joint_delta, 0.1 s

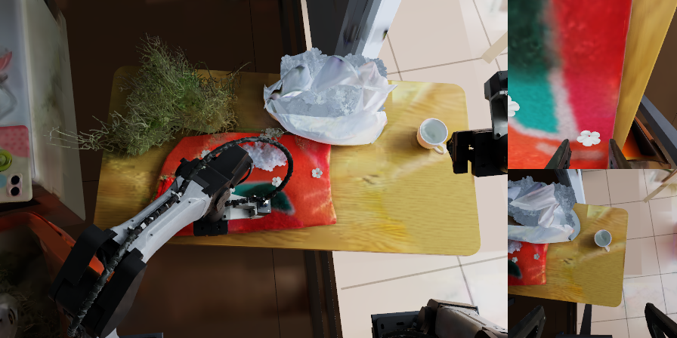R joints -12 76 97 -83 -7 -12, 277 -351 314, 48 2 -87, 2 -100 -1, 93. L joints -40 109 72 -54 0 50, 254 93 35, -1 1 -100, -100 2 1, 36. Camera 4 30 1124, 31 -2 -95, -8 -100 0

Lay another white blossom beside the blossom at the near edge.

L510498546450500510499
